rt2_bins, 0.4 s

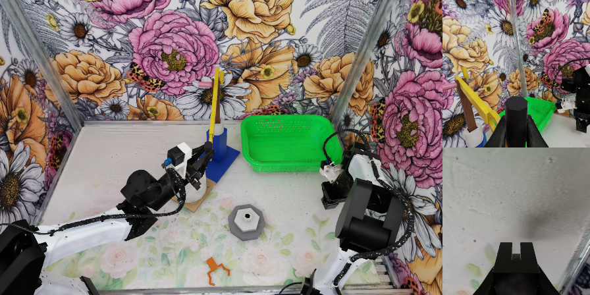R 303 -433 64, 7 3 -100, 17 -99 -2, 36. L 298 -25 343, 61 -74 29, -73 -66 -15, 20. Camera -145 -50 876, 65 -1 -76, -2 -100 0

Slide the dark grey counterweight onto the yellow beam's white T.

0 137 136 140 123 106 150 255 140 165 124 117 135 148 255
